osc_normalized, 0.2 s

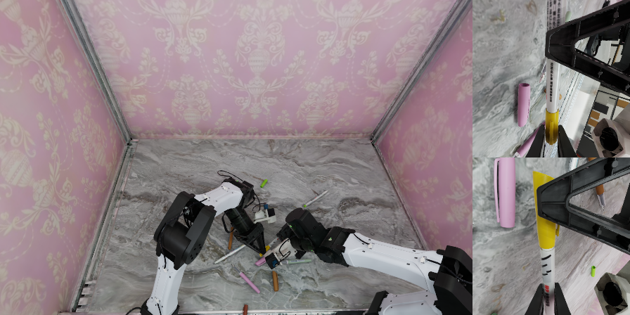R 242 -58 66, 44 37 -82, 61 55 58, 9. L 197 10 64, -58 -55 -60, -43 -41 80, 11. Camera -93 111 891, 63 -3 -78, -2 -100 2

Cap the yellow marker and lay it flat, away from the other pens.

[-0.012, 0.001, -0.030, -0.058, -0.005, -0.022, 0.94, -0.013, -0.013, -0.025, 0.032, 0.025, 0.049, 0.92]
